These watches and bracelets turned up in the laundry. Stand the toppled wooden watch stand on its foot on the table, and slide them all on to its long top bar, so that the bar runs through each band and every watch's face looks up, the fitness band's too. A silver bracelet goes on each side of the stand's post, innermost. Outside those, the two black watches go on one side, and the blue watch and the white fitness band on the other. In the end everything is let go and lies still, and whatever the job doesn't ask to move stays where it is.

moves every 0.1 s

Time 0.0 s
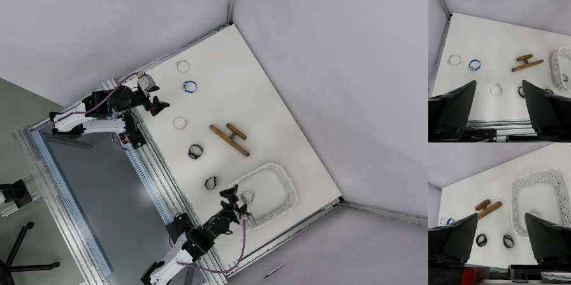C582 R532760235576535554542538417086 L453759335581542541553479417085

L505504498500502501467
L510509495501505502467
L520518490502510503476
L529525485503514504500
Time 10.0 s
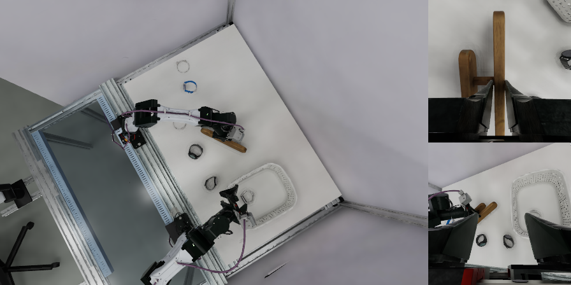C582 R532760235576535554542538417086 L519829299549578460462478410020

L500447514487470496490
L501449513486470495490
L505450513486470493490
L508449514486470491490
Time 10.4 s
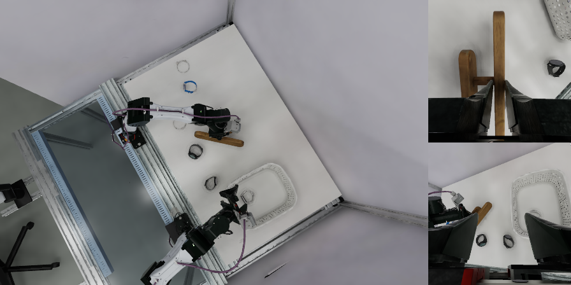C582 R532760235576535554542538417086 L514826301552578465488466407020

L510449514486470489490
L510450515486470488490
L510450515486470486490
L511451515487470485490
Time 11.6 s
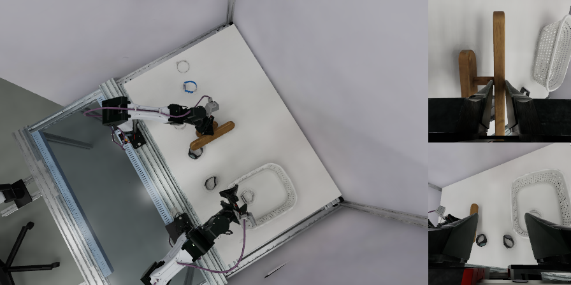C582 R532760235576535554542538417086 L503824309574566491549437439020

L516448518490469474490
L516448518490469473490
L516448517491469472490
L515449517491469471490
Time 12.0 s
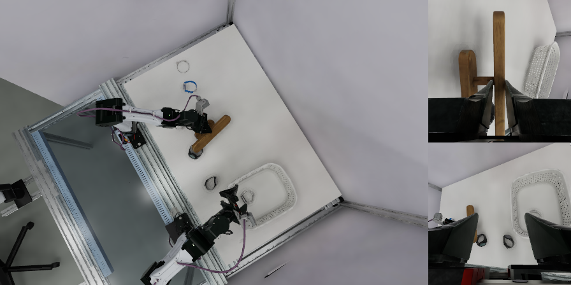C582 R532760235576535554542538417086 L500825312580560506556429457020

L515449519492468469490
L514448521492468468490
L514448522493467467490
L513446522494467466490
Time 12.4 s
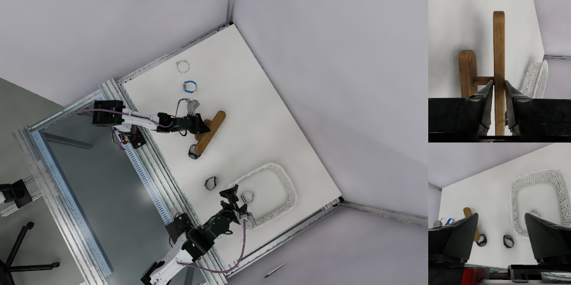C582 R532760235576535554542538417086 L497827314582552523557422473020

L513446523495466465490
L511449523495466465490
L509454525495466465490
L506460525495465466490
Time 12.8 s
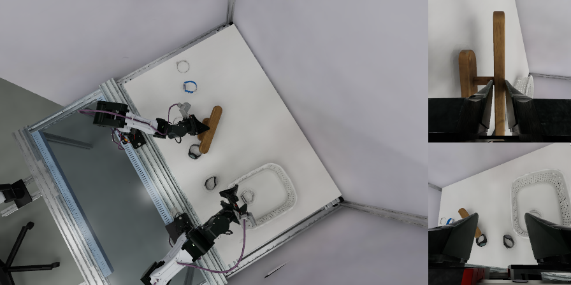C582 R532760235576535554542538417086 L495826316582539542548413486020

L503465525496465467490
L503464524497467467490
L504461522497472469490
L502463521497475472490
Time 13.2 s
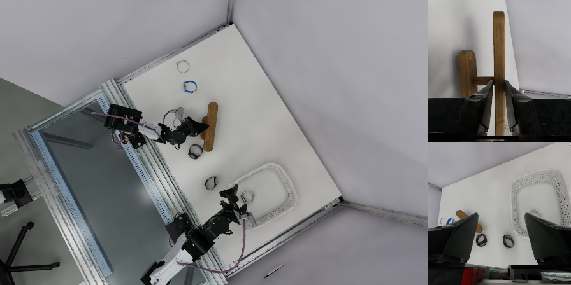C582 R532760235576535554542538417086 L494827319576527560537407494020

L501466519498477474490
L500469516498479475490
L500472514498480476490
L499472513498481477490
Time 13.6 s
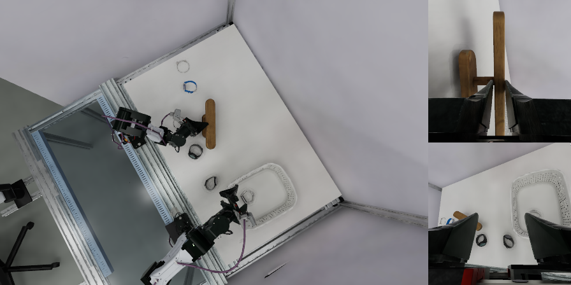C582 R532760235576535554542538417086 L493827322570518569528404497020

L498473513498481479490
L500473511497485481490
L501472509497488483490
L503472508497490485490
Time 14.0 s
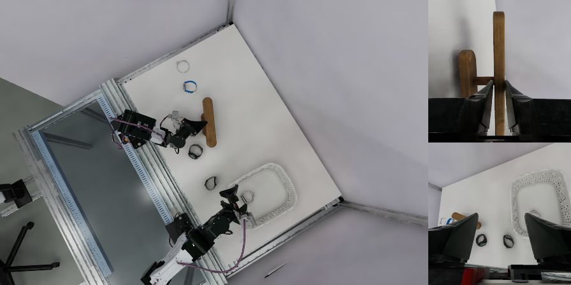C582 R532760235576535554542538417086 L492827323565514574523403498020

L504473506497491486490
L504475505497492487490
L505475504497493487490
L506477503497494488490
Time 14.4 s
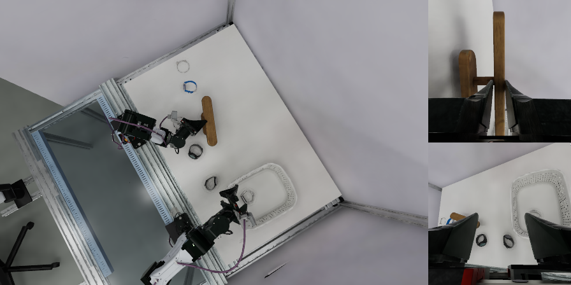C582 R532760235576535554542538417086 L492825324563511577518402499020

L505480502498496490490
L503487501499497494490
L501494501
hold
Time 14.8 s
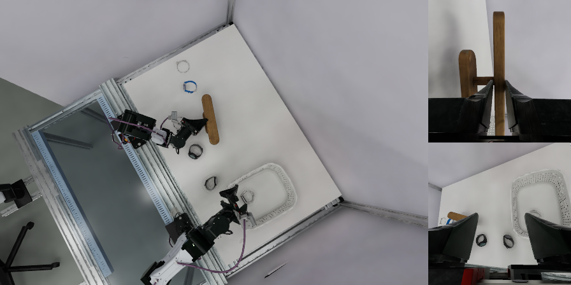C582 R532760235576535554542538417086 L493821325560507579510401501020

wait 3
L501504498
L501507498
L501513497
L501518497
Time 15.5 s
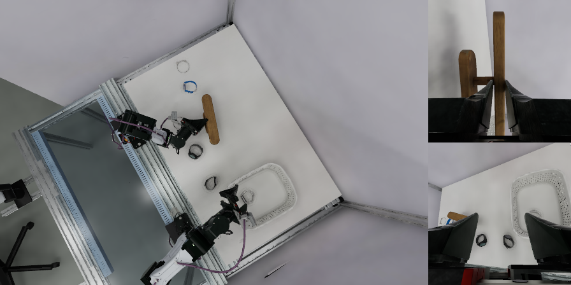C582 R532760235576535554542538417086 L493821324560507579509400502020

L500522496
L500517497
L500512498
L500511499
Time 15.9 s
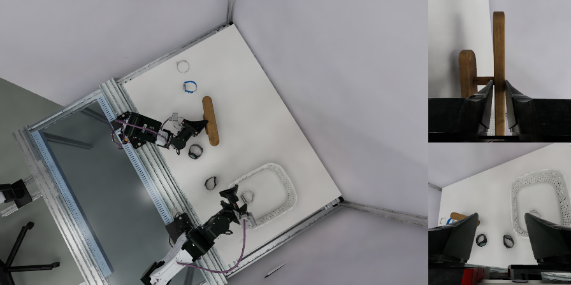C582 R532760235576535554542538417086 L493825324561507579510401501020

L500514500
L499515500
L499514500
L499512500
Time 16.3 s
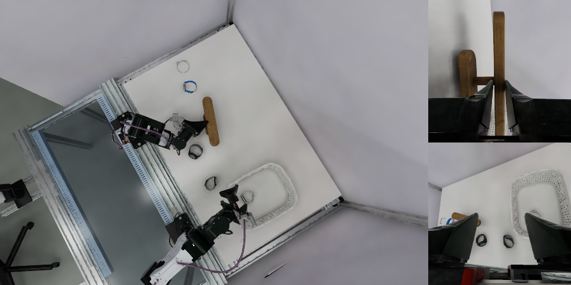C582 R532760235576535554542538417086 L493827324561507579510401501020

L499510500
L498509500
L498507500
L498507500
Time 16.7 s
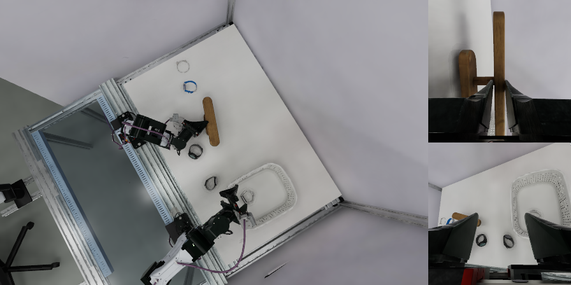C582 R532760235576535554542538417086 L493828323561507579510400501020

L498508500
L498508500
L498507500
L498505501
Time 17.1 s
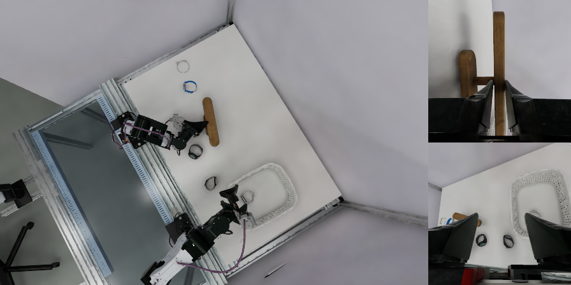C582 R532760235576535554542538417086 L493829323561507579510401501020

L499503501
L499503501
L499503501
L499503501
L499503500
L499503500
L499503500
L499503500
L499502500
L499502500
hold
L500501500
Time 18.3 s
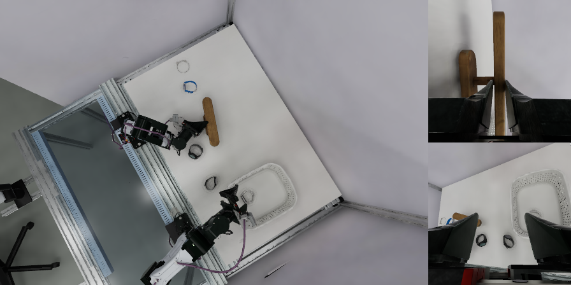C582 R532760235576535554542538417086 L493829323561507579509400502020

L500501500501500501519
L500501500501500501519
L500501500501500501517
hold
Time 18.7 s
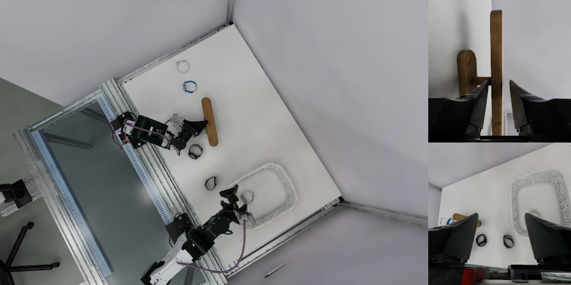C582 R532760235576535554542538417086 L493829324561507579509400502038

hold
hold
hold
L501498500501500501522
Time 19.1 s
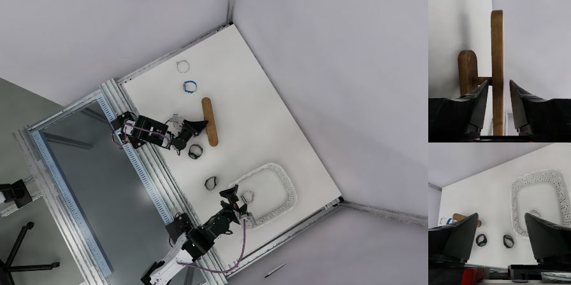C582 R532760235576535554542538417086 L493829324561507579510400501041

L501495500500500501522
L501495500500500500516
L501495500
L498494500
